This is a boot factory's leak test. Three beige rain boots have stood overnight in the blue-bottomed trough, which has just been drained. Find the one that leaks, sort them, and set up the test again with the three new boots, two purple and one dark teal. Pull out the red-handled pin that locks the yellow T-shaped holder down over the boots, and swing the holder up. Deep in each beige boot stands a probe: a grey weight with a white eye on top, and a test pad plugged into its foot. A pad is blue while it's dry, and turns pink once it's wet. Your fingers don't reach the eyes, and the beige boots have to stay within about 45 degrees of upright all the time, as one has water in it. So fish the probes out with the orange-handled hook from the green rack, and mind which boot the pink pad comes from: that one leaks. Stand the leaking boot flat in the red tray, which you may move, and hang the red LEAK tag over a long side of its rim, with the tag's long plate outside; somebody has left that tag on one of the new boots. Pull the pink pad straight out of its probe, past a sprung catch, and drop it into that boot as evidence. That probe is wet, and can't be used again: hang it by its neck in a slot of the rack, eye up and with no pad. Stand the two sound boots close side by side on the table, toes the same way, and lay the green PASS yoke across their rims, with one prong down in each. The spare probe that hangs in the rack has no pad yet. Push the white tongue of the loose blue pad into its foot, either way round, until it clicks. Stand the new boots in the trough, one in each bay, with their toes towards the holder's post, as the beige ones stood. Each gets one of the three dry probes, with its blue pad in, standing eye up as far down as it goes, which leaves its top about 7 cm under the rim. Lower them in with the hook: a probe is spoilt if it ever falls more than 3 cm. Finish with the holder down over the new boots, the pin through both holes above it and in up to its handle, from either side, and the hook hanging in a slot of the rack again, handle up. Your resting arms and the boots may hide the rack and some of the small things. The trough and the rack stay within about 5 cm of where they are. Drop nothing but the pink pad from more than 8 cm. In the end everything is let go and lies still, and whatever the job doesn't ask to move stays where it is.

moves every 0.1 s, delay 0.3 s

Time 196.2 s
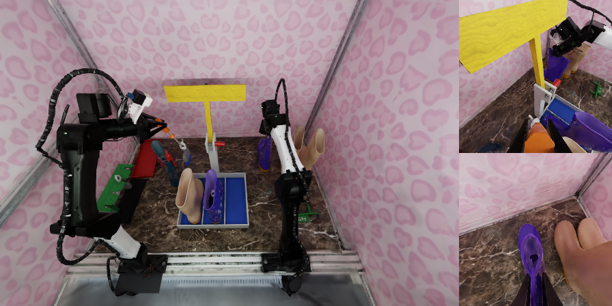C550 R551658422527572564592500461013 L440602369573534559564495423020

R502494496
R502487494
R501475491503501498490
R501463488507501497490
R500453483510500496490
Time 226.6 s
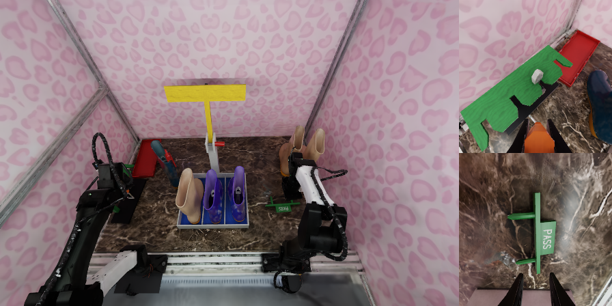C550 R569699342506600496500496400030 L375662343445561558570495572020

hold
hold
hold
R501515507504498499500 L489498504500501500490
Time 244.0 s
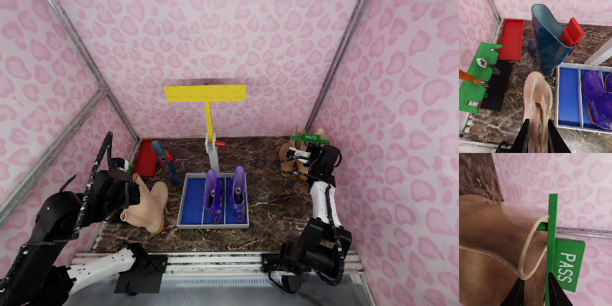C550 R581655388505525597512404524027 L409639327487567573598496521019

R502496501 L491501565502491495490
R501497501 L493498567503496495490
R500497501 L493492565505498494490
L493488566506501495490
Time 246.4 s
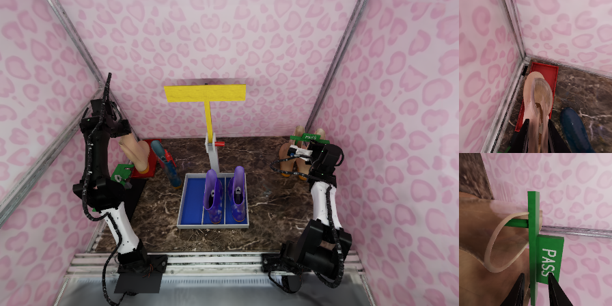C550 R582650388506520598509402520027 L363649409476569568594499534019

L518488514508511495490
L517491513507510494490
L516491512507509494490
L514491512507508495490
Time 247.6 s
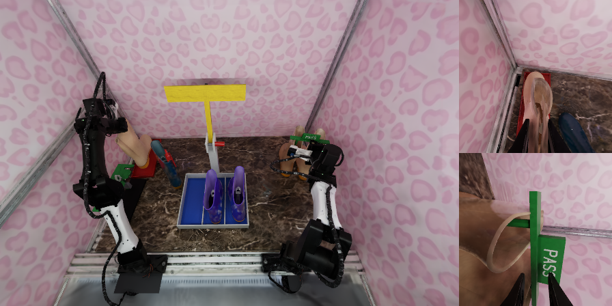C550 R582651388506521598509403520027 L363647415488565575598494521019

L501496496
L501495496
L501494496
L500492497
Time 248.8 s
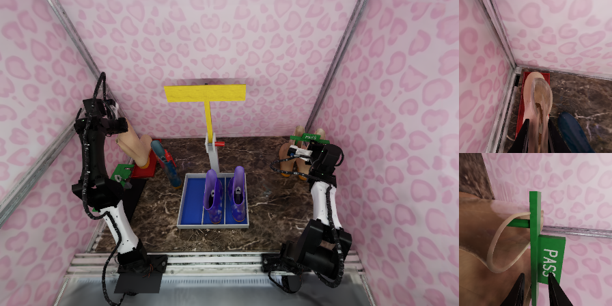C550 R582651388506521598509403520027 L364646414488564576598494520019

L500508506500500501490
L500513510500500503490
L501520512500500503490
L502523510500500503490
L500520507500500502490
L498515505
L497511503502500502490
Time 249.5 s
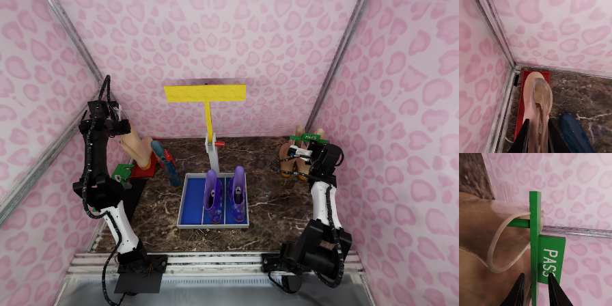C550 R582651388506521598509403520027 L365652416488566574598495520019

L498512500501500502490
L498512500
L498512501
L497512501
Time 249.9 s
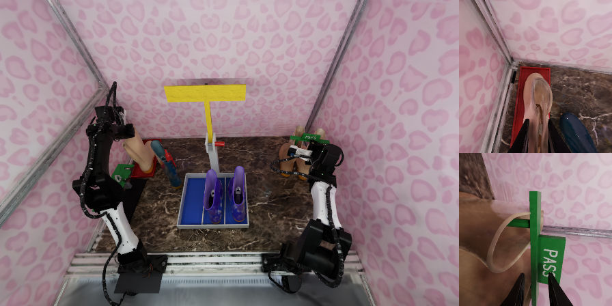C550 R582651388506521598509403520027 L366659416488567573598496520019

L497512500497500501490
L497512500497500501490
L497512500497500501490
L497512500497500501490
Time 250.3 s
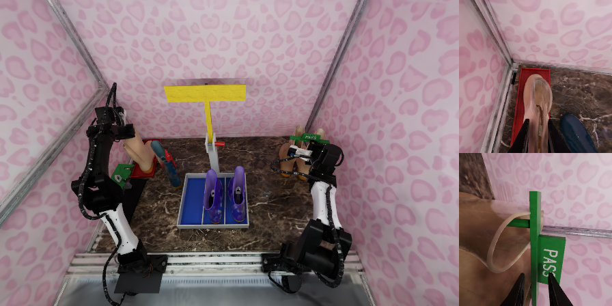C550 R582651388506521598509403520027 L366658416488566574598496520019

L498512499497500500490
L499511499497500500490
L499511499497500500490
L499511499496500500490
L499510499496500500490
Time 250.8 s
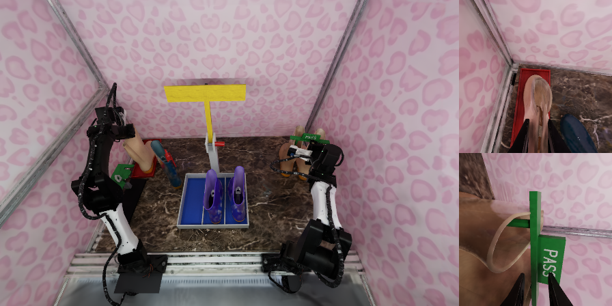C550 R582651388506521598509403520027 L366659417488565575598496520019

L499510498497500500490
L498510498497499499490
L499510499497499499490
L500509499497499499490
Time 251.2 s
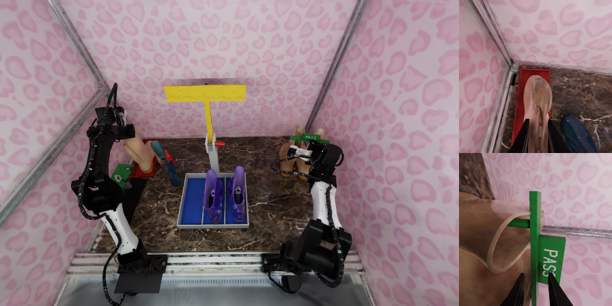C550 R582651388506521598509403520027 L366659417488565575598497519019

L499509499497499499490
L499509499497499499490
L499509499497499499490
L500509499497499499490
L499509499497499499490
L499508499497499499490
L499508499
L499508499
L500508499
L499508498
R494506484493504502500 L500508498498499499540
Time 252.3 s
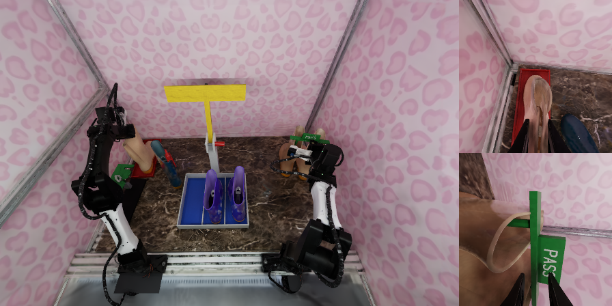C550 R582651388506521598509403520027 L366659417488565575598497518019

R489512467486508503500 L499507498498499499540
R477506455484507505500 L500507499498500499540
R465496452485503506500 L502506499498500499513
R453494466484493511500 L502501498499501499507
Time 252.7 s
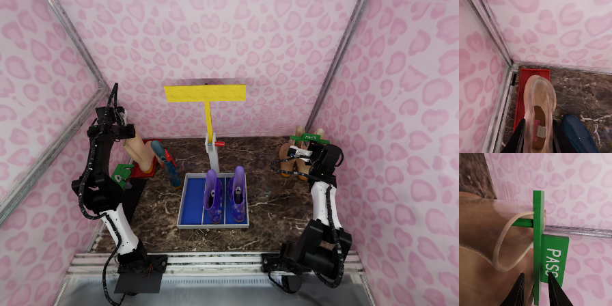C550 R582653387508525597511403524027 L366659417487566574598497519041

R446494479481485516500 L503501498
R435491496477479523510 L504491488498501498500
R425491504474474529510 L507482478496501498500
R416493506471472532511 L508467470498497499500
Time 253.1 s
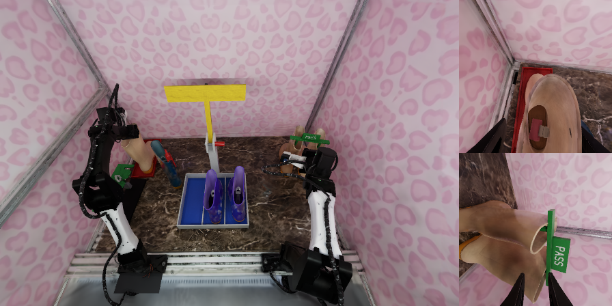C550 R570650375505538592516408537027 L365660417486567573598498520068

R414494501470473533506 L509451466502493501500
R411491493470473532507 L521438459509486505500
R410486487472473531500 L533427451513481508500
R411485480473473530500 L548427442516479508500
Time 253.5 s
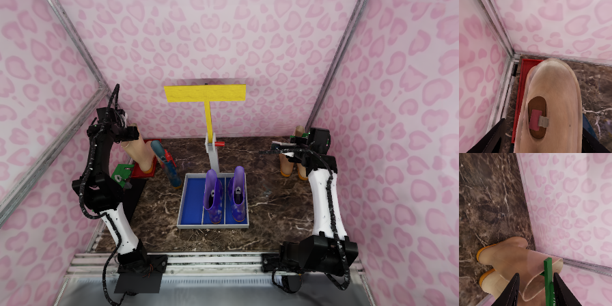C550 R550643380473554580524424560040 L365662413486572568597498522068

R412484476473473529500 L553430443519478507500
R416484475474473528500 L552445442519478504500
R418483476475473527500 L548454443520477502500
R434487482481478521500 L547467442517479501486
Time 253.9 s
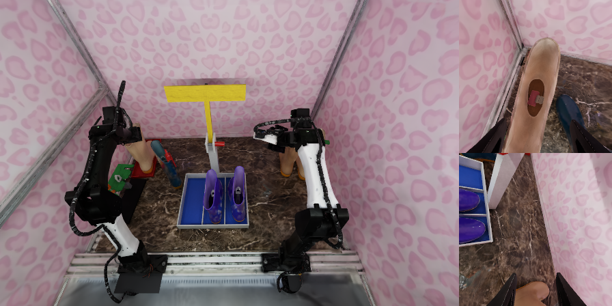C550 R527638382443558558523444580045 L375652400473570566594504534068

R447489487486483516500 L546475440515481501486
R470491488491489511500 L546481442513483503480
R485490489494494508500 L545486443512484505488
R494491488496496506500 L545488446515487505491
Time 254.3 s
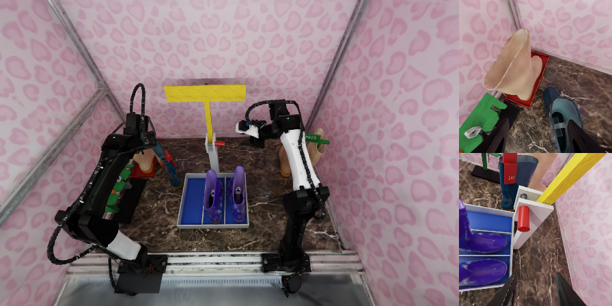C550 R501634380417550526510467594045 L400641382459559569587504549059

R496492490497497505500 L545490448518490504500
R496492491498497504500 L540493460516494501500
R497493491498497503500 L534496469513497500500
R498494493498498503500 L514494482509496499500
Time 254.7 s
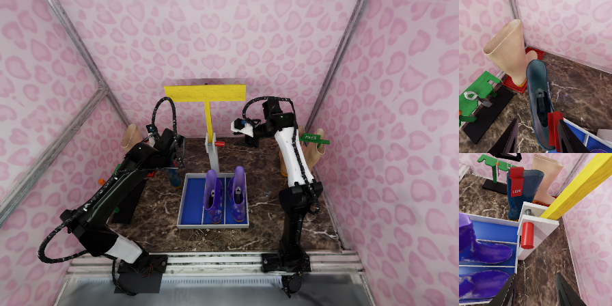C550 R496633380414547520507472596045 L423641367452550572584504554042

R498495495 L499489489508496498500
R499499498 L490484493507496497500
L490482494506497498500
L491483494505498498500
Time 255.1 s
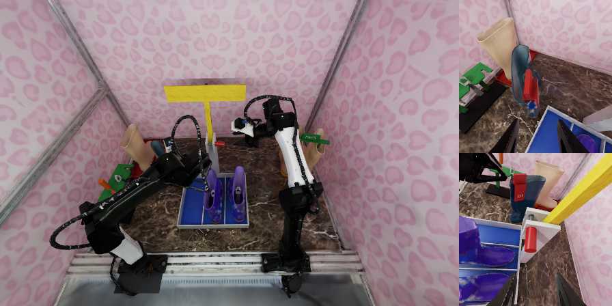C550 R496631378412545518506473596045 L437644359451543576584501554041

L491484495504499498500
L493486495504500499500
L494488496503500499500
L496492497
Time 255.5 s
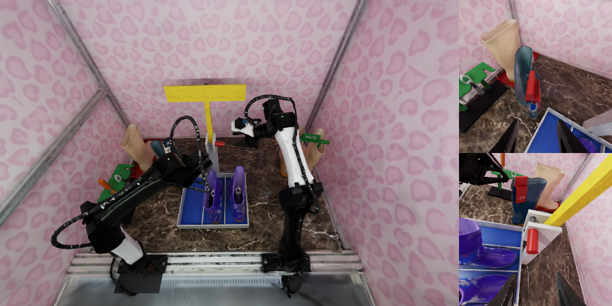C550 R496631377412544517505474596045 L436643358449542575583499556041

L499496498
hold
hold
hold
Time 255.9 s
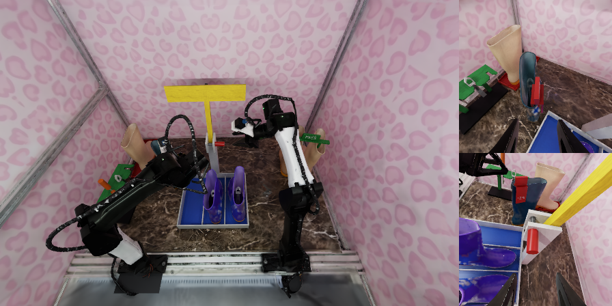C550 R496631377412544517505474596045 L434639357449540576582497557041

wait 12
L499506518501504498500
L498510535503507496500
L489516542503507496494
L485514543503507496494
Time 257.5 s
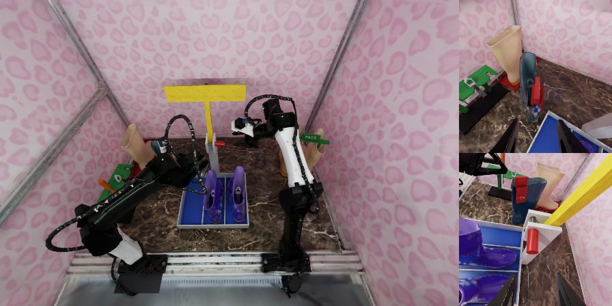C550 R496631377412544517505474596045 L434639357450540577583497556041

L485515534501505498490
L484517527499503500492
L491512517499503500500
L497506510499504499500
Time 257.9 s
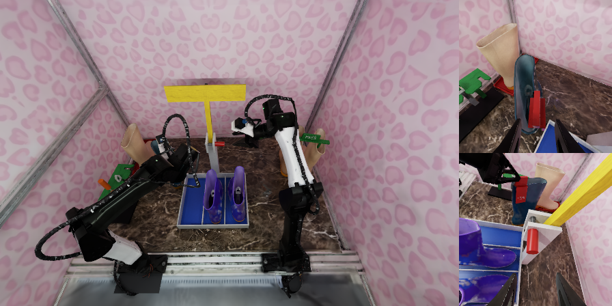C550 R496631377412544517505474596045 L428646367451540577583496555035

L502501505500504498500
L502499503501503498500
L501500502
hold
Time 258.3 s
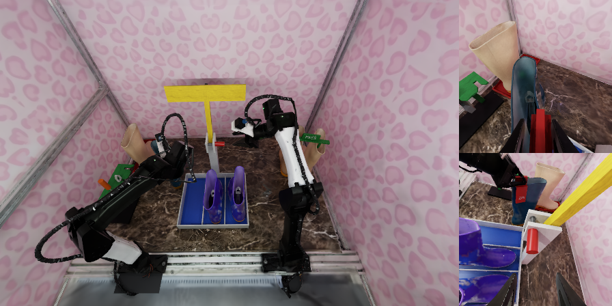C550 R496631377412544517505474596045 L424650372450540577584498555029

hold
hold
hold
hold
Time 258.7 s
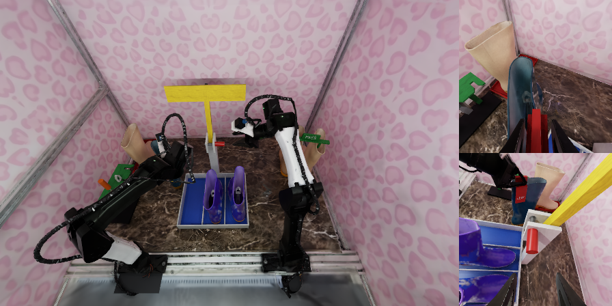C550 R496631377412544517505474596045 L425650372452540578585497553029

hold
hold
hold
hold
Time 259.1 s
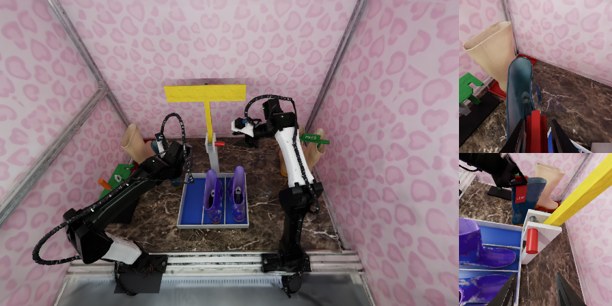C550 R496631377412544517505474596045 L425650373453541579585496552029

L499500500500500500472
L499500500500500500472
L500500500500500500490
L500500500500500500494
L500500500500500500494
L500499500500500500494
